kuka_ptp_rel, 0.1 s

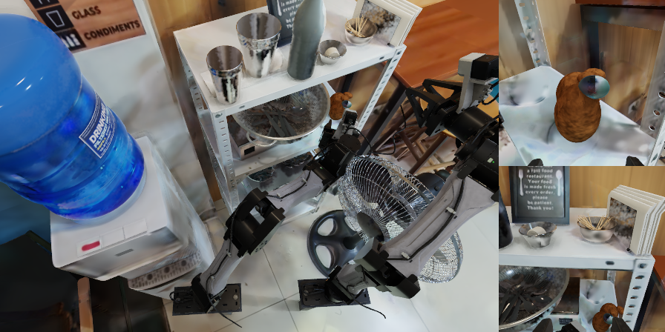R joints -48 88 126 -56 -72 -18, 315 -308 37, 91 41 -9, 41 -91 0, 42. L joints -53 126 102 14 -34 -3, 462 -251 -262, 94 -30 -15, -32 -95 -7, 57. Camera -83 47 458, 50 0 -87, -5 -100 -2

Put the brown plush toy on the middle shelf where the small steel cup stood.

R: GRIP(42.3)
L: PTP_REL {A1 -0.18, A2 -0.71, A3 -0.56, A4 -0.20, A5 0.09, A6 -0.11}
L: GRIP(56.9)
